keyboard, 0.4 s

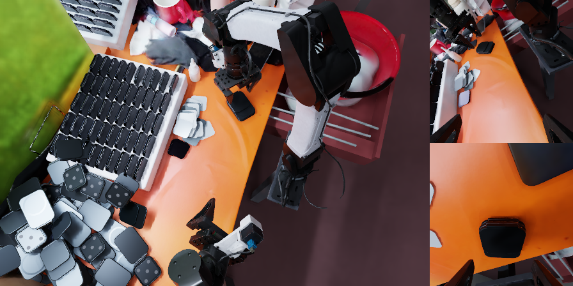R 69 716 367, 13 96 -23, 85 1 53, 65. L 27 643 29, 27 50 83, 73 46 -51, 94. Camera 770, 0 96 29, 100 0 0

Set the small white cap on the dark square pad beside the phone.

R> a6 r11 w68 i12 e17 j2 x10
